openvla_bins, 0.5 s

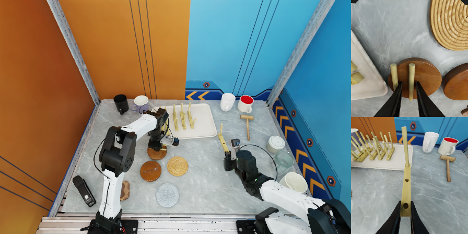R 256 177 879, -14 -32 94, 99 -13 10, 18. L -94 162 971, 2 64 76, -15 76 -64, 28. Camera 874, 0 -65 -76

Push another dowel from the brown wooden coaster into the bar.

128 128 128 128 128 128 0 129 127 126 127 131 127 0
